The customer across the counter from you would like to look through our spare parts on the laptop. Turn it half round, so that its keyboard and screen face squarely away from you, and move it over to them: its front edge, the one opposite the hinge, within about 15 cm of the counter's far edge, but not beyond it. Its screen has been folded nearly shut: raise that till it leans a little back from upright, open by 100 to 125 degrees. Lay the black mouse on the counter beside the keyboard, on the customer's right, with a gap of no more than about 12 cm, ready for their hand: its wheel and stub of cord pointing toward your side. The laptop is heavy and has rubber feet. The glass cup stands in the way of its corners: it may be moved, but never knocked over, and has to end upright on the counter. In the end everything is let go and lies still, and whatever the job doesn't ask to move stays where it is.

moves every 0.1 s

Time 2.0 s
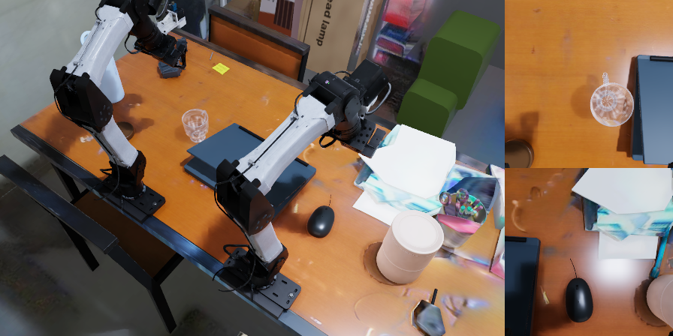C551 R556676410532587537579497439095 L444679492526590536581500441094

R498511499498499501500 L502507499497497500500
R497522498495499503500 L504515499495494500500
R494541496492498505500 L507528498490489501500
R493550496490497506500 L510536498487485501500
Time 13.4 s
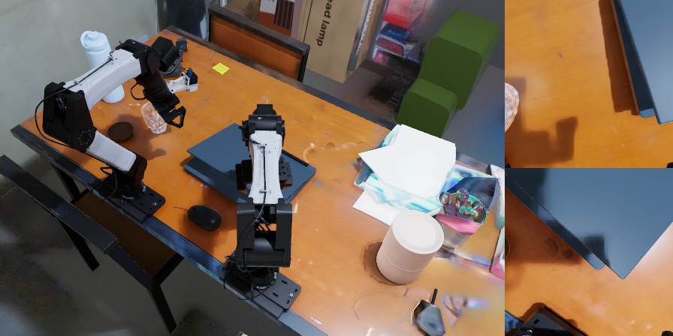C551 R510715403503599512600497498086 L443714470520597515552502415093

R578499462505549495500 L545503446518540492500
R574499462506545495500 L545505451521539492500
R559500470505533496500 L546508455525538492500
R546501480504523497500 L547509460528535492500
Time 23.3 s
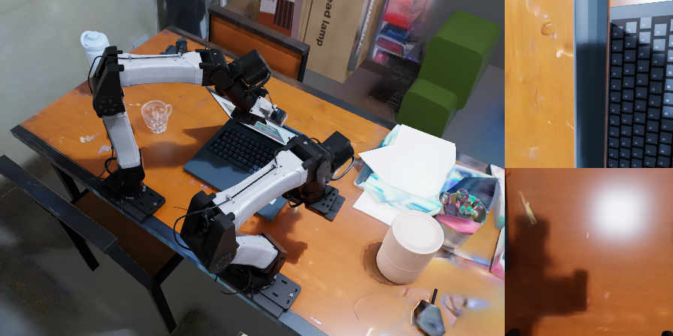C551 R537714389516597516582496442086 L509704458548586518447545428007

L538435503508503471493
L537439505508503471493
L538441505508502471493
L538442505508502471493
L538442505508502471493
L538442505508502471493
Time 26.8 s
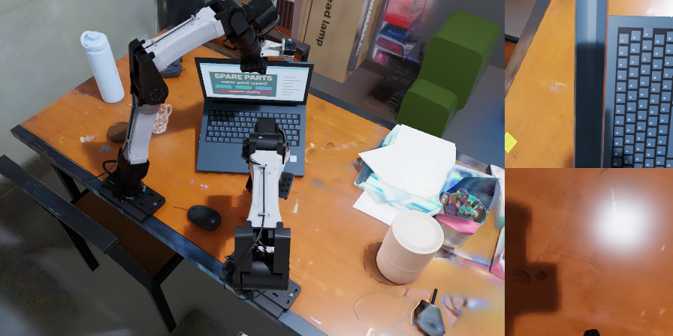C551 R513719402516597518592492461000 L508688491533589530495534406007

R480506524505502497500 L482535530495466507493
R470508529504497497500 L478537531494463508493
R479505523505499498500 L480538529495466508493
R480505525505500499500 L477538528495465508493
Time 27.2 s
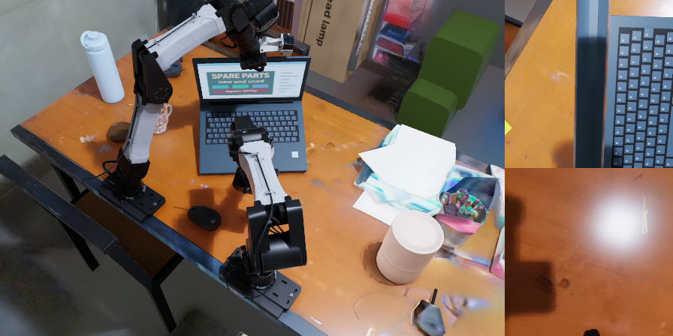C551 R505723408517597518594489467000 L506687494529590531506531405008

R477505527506498499500 L475538527494464508493
R469507532505494499500 L472538529493461508493
R476504527505496500500 L475539526494464509493
R477502530507496501500 L474539525493464509493
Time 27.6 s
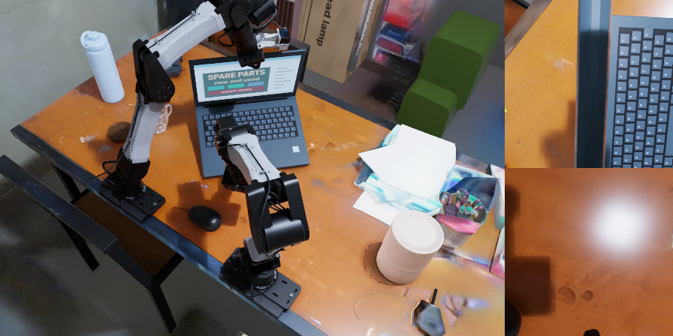C551 R498727412517597516596488473000 L503687496526591532517529406008

R473500533508494502500 L473540523493463509493
R466504537507491502500 L470540524493461509493
R473501531506493502500 L472540522493464509493
R473502532506493503500 L470540521493463509493
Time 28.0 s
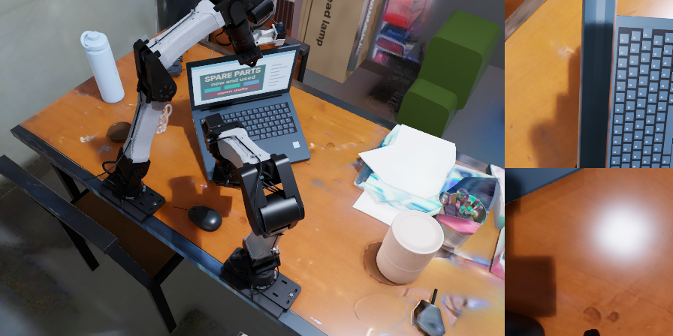C551 R491731420515597519597488480000 L500687499522592532530525408008

R470503533506491504500 L470540521492462509492
R463507537506488504500 L468540521492461509492
R470504529505489504500 L471540519492464509492
R471503528505489504500 L471541518492464509492
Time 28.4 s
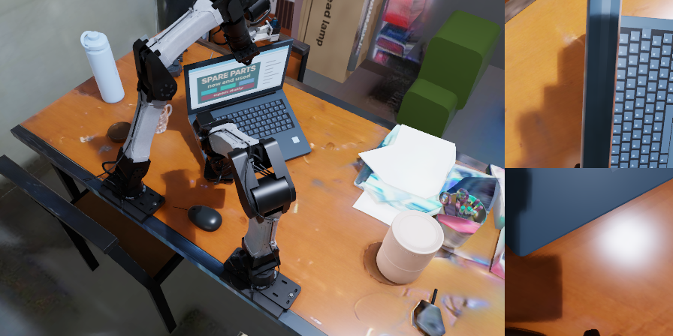C551 R484735427512597521599490488000 L497687500519593532542522412008

R473501527505490504500 L471540517492464509492
R472502527505490504500 L471540517492464509492
R474503524505490504500 L472540517492465509492
R477500521505491504500 L474541516492467510492
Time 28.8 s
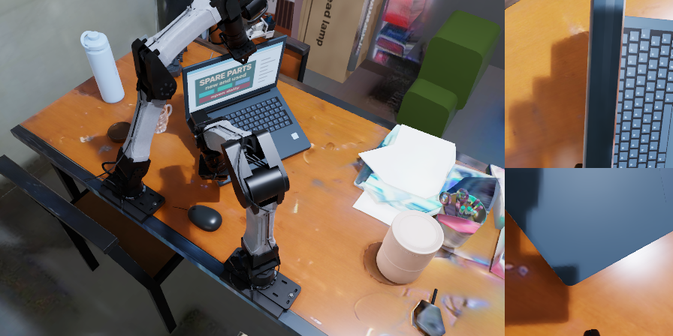C551 R479737432509597522600492496000 L494687502516593532551519416008

R482497518504493503500 L477541515493470510492
R483497517504494503500 L477541515493470510492
R484497515504495503500 L476541515492470510492
R484498514503495503500 L475541515492469510492
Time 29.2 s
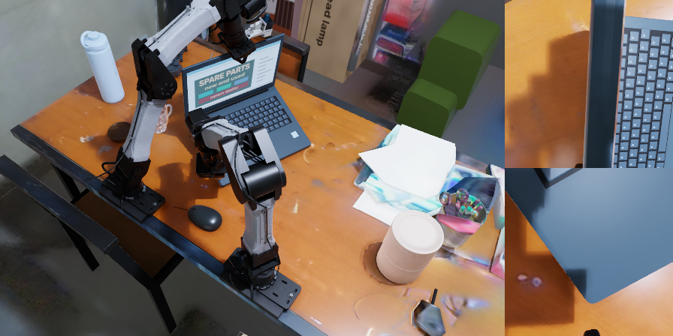C551 R477738435507597523600493499000 L493687502515594531554518418008

R484498514503495503500 L475541515492468510492
R484498515503495503500 L475541515492469510492
R484498514504494502500 L476541514492470510492
R486497512504495502500 L477542514492471510492
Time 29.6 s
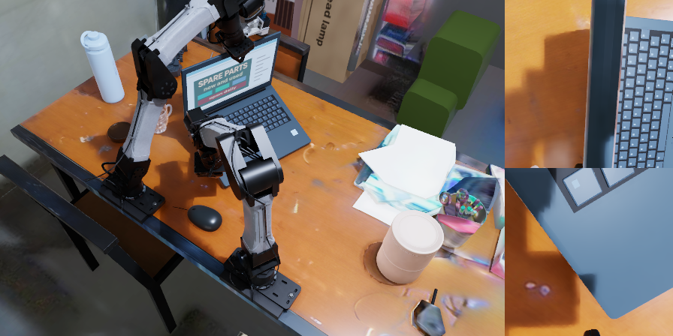C551 R475739436505597523600494502000 L492687503514594531559517421008

R488496510504496502500 L479542514493472510492
R490495509503497502500 L480542514493473510492
R491495508503497502500 L481541514494475511492
R491495508503498502500 L482541515494476511492
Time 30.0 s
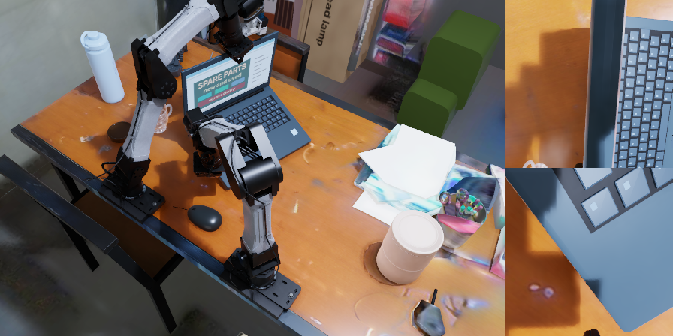C551 R474739437505597524600495503000 L491687502514595530562515423008

R491495508503498502500 L482541515495477511492
R492496507503498501500 L482541515495477511492
R495498505 L482541515495477511492
R498499502 L482541516495477511492
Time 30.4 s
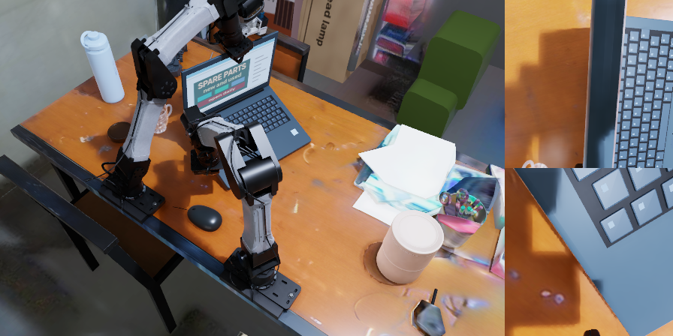C551 R472738439503596526600496505000 L491687502514595529562515423008

L482541516495477511492
L482541516495477511492
L482541515495477511492
R496512499499499500500 L482541516495477511492
R492525498499499499500 L482541515495477511492
R495533499 L482541515495477511492
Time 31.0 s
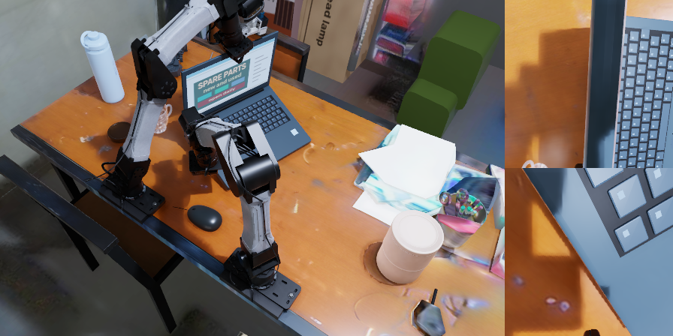C551 R470740440502596527600496506000 L491687502514595529562515423008

R501537498499502499500 L482541516495477511492
R510526502500504499500 L482541515495477511492
R513513506501505499500 L482541516495477511492
R515505508502506498500 L482541515495477511492
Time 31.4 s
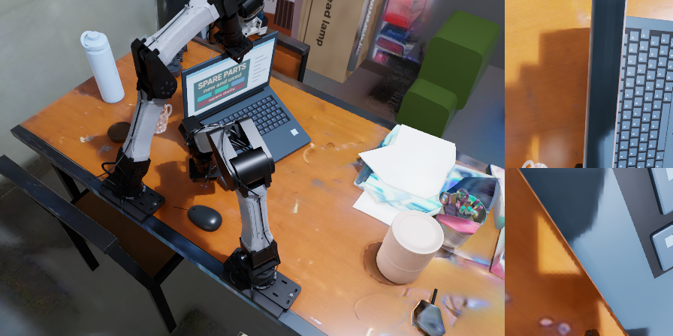C551 R470748440503596526600495506000 L491687502514595529562515423008

R518503507502507497500 L482541515495477511492
R519503505502507497500 L480542516493474510492
R520503504502507498500 L478543517492472509492
R525503505504508499500 L474544517490468508492
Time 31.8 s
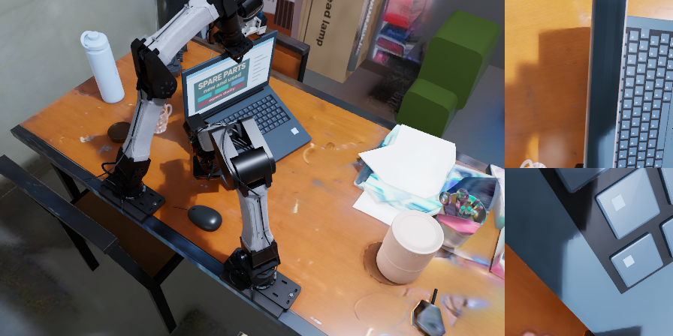C551 R473748442504596528600495503000 L490687503514595529564514424008

R529502507505510499500 L472546517488465507492
R537500511507512499500 L469547516486460506492
R545499516509515499500 L468549515485457505492
R550497523511517498500 L467551512483455504492
